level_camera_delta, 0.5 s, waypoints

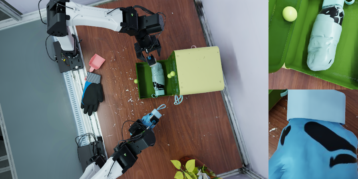R 52 815 -125, 36 86 37, 73 -2 -68, 50. L 79 769 204, 40 80 -45, -91 26 -33, 64. Camera 915, -1 100 6, 100 1 0

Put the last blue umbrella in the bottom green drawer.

R515454649494430496459 L433463626464438514499
